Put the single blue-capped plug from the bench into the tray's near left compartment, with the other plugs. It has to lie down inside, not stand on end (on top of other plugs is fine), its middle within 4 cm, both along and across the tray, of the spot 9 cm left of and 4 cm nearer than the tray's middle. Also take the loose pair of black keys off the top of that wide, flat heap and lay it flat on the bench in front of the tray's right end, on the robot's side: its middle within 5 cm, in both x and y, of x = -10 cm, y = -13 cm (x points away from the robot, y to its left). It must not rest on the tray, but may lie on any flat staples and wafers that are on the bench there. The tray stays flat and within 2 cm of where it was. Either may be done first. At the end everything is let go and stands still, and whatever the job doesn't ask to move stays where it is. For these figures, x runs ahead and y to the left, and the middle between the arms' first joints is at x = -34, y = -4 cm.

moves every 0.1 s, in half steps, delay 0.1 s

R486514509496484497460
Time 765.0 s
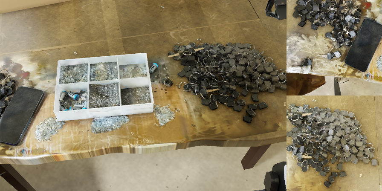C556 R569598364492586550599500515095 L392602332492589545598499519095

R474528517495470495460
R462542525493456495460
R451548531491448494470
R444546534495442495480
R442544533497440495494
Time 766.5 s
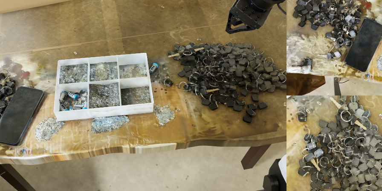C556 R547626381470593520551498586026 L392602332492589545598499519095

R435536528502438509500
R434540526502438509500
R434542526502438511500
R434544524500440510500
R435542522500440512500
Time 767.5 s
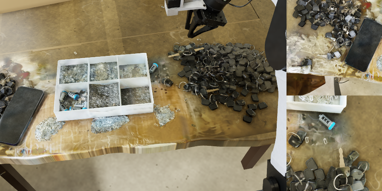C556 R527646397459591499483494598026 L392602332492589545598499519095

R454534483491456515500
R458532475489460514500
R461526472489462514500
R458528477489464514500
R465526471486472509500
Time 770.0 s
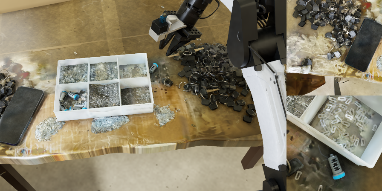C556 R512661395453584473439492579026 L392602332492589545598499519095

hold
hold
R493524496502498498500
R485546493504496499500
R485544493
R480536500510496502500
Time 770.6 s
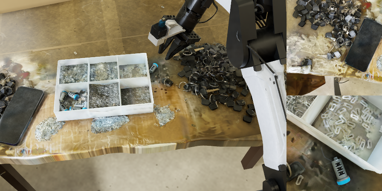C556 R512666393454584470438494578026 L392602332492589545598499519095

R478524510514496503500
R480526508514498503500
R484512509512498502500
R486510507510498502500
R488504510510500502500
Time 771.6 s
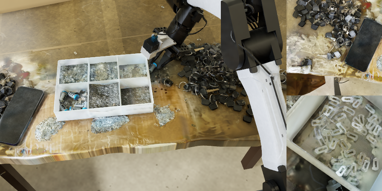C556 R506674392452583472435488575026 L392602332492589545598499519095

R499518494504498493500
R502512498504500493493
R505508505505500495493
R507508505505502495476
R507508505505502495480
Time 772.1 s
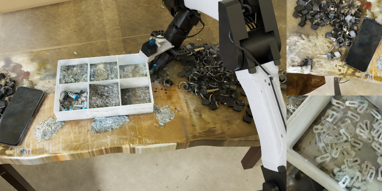C556 R505676391453583471434489575017 L392602332492589545598499519095

R507508504503502495487
R507506505503502495487
R507506505503500495487
R505506505505500495490
R507506505505500495490
R505504503
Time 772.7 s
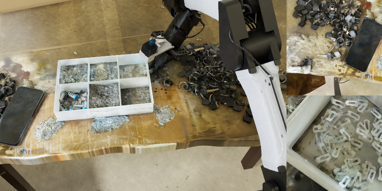C556 R505676391453583472435489575014 L392602332492589545598499519095

R505504505
R505504503
R505504503
R507478505
R511452506
R513434507498514489490
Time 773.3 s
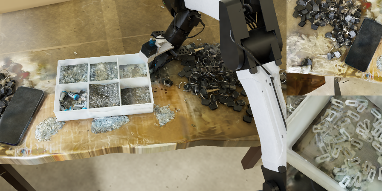C556 R505676391454584473435488575014 L392602332492589545598499519095

R511420504493530486490
R507408497488542487490
R502398498488548487490
R493392496490550488490
R487394493490550488490
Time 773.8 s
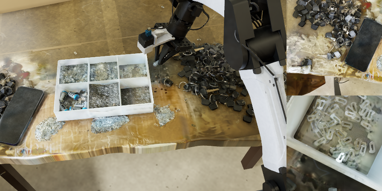C556 R509669393461590478449499586014 L392602332492589545598499519095

R475400483488550487490
R468402477488550487490
R457412469488552487490
R448420463490554488490
R439434457492554488490
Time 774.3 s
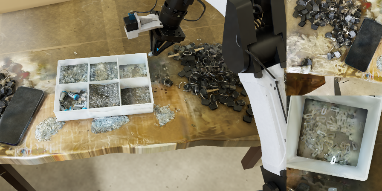C556 R504658391469594484476508597014 L392602332492589545598499519095

R435446457494556491490
R435458459494556491490
R436468465495558493490
R434470471499558496490
R432470470503560496490
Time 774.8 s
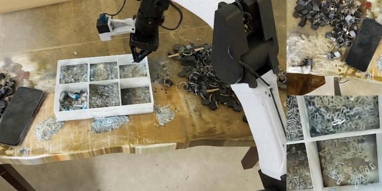C556 R493656383478597489508513599014 L392602332492589545598499519095

R431466470504560499490
R428462472508560502490
R428462472507560504490
R430464474509560506490
R430464474509560508490
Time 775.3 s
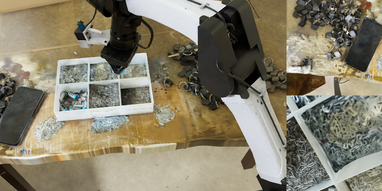C556 R481658375485599498541508591014 L392602332492589545598499519095

R427466475510560510490
R427468477510560512490
R425468479511560514490
R422474481511560516490
R424484481509560516490
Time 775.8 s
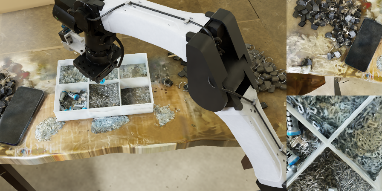C556 R470656367487599509568502573014 L392602332492589545598499519095

R445492491506544513490
R451498492504542513490
R454496493504538513490
R452492495505536515490
R457490491504526513490
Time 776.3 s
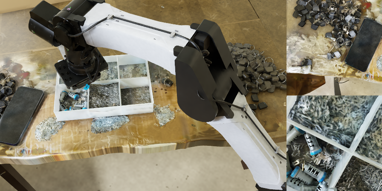C556 R461656363488598518585501552014 L392602332492589545598499519095

R461490492504522513490
R464492497504520513490
R468492498502518511490
R464492497502516511490
R464494495502514511490
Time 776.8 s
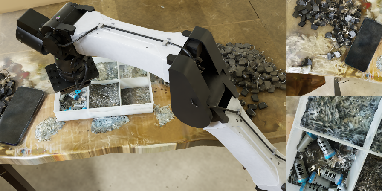C556 R457656361487597522592503540014 L392602332492589545598499519095

R471496492502514509490
R475496491500512508490
R478494496500508508490
R482492500500504508490
R485492503501502506490
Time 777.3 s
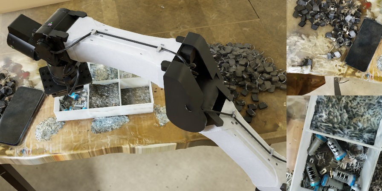C556 R454656360487596524594505533014 L392602332492589545598499519095

R485492503501500506490
R485492503501500506490
R484492501499500506490
R485494501499500506490
R490498498
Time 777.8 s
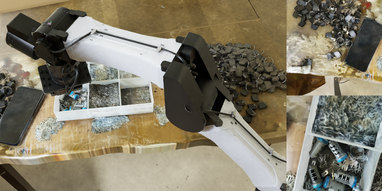C556 R453655360486596526595506532014 L392602332492589545598499519095

R497502495
R497502495
R497502495
R499500496
hold
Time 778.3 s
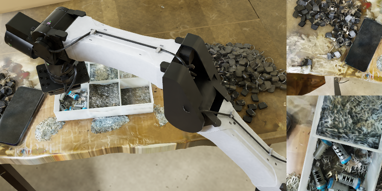C556 R452655360485596525594507532014 L392602332492589545598499519095

hold
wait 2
R500524502498498498490
R497548504497498493490
R497548504497498493490
R497560505497496493490
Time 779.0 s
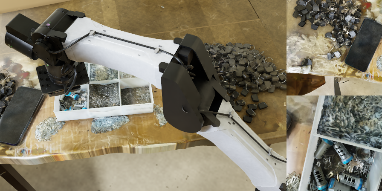C556 R452658360486596524594506532014 L392602332492589545598499519095

R495550507
R492544509500496498490
R495536507
R498536508
R498530508500496498490
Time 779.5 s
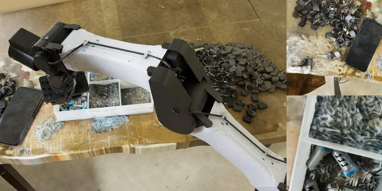C556 R451666360489597522595504532014 L392602332492589545598499519095

R498526508
R500530508499496496490
R503532507499496496490
R503532507499496496490
R502524509499498496490
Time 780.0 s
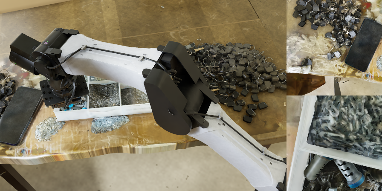C556 R451671360489597521594503533014 L392602332492589545598499519095

R502522509
R505520507
R509518506
R509518506
R509518504
R509518504
R509518504
R508516502
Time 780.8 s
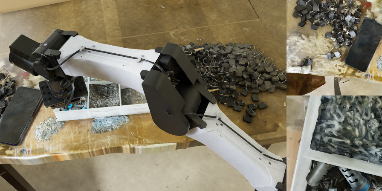C556 R450671361489597522594504533014 L392602332492589545598499519095

R506516499
R506516499
R507514497
R504502499
R505504497
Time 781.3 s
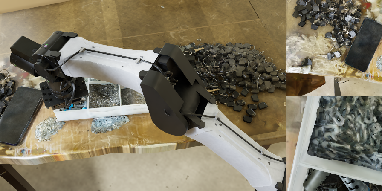C556 R450673361489597522594503534014 L392602332492589545598499519095

R505504497
R503504496
R503504496498500500514
R505504497498500500508
R504504499498500500505
R500492500
R502490500
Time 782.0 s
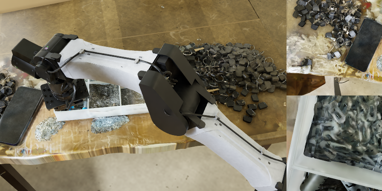C556 R450674361490597521594503534021 L392602332492589545598499519095

R502490500
R502490500
R502472498502500502500
R503452496503498505500
R505418493505492507500
R506384491506486509500
R515364497509472508500
R517354505511460508500
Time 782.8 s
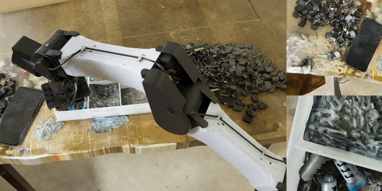C556 R452670359491598519593501538021 L392602332492589545598499519095

R532370523509454508518
R549390538507452505518
R544416537507462504510
R552438537506462501500
R552452535504458501500
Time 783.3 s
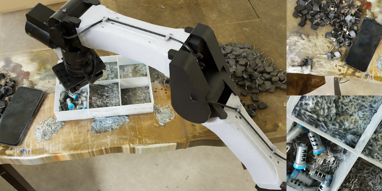C556 R462657364490598515581499558038 L392602332492589545598499519095

R545456529504460503500
R546448538505458507500
R552446545507458507500
R547446542506460509500
R551448543508458510500
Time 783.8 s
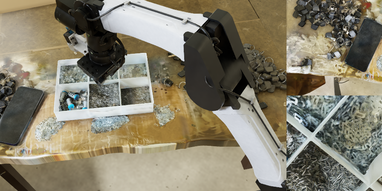C556 R476657370494600508566498575038 L392602332492589545598499519095

R553450541506456509500
R549452538508458512500
R553452543507458514500
R555454543509456514500
R550454545509456514500
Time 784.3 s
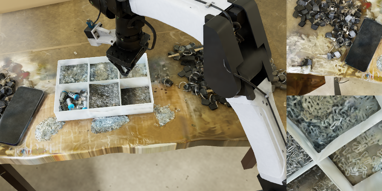C556 R490657377495600502549501587038 L392602332492589545598499519095

R552454545511456516500
R554454545511454516500
R555456541511454516500
R558454546513454517500
R561456543513454517500
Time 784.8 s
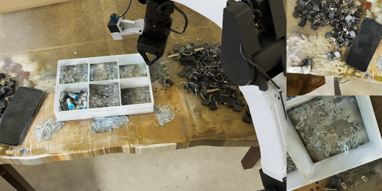C556 R506657386491600498526505597038 L392602332492589545598499519095

R559458540513456517500
R559458540515456517500
R561458541515454517500
R557458540515454517500
R559458542515454517500
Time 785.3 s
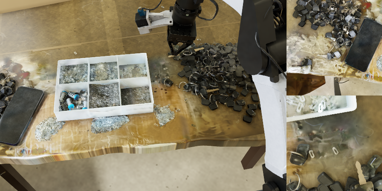C556 R521656393486599496505505600038 L392602332492589545598499519095

R551460543517458518500
R544472537515460515500
R533484529510466512500
R513490519508474510500
R507488518508478510500
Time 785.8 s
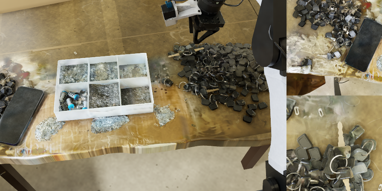C556 R533653400481598498485499599038 L392602332492589545598499519095

R507486516508482510500
R511484518506484509500
R513486519507488507500
R511486516507490507500
R507486514507490507500
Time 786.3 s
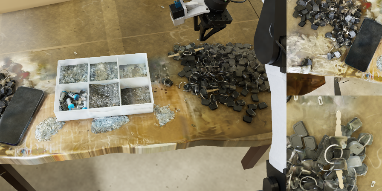C556 R537653402479598497476497597038 L392602332492589545598499519095

R505486515507490507500
R507486518507490507500
R504486513507492507500
R498486510505494505500
R493486507505496505500
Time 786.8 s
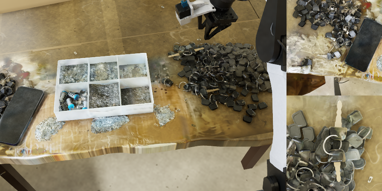C556 R540653403478597497471496596038 L392602332492589545598499519095

R491486506505498505500
R490488508505500505500
R490488508505500505500
R493488507505500505500
R495488507505500503500
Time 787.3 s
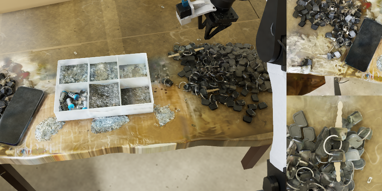C556 R539653403477597497470496595038 L392602332492589545598499519095

R496490507
R496490507
R499490506
R499492504
R500494502
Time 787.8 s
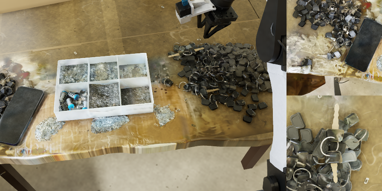C556 R539652404476597498470494595038 L392602332492589545598499519095

R500494500
R502494500
R502494498
R500494498
R500494498
R500494498
R502494498
R500496498
hold
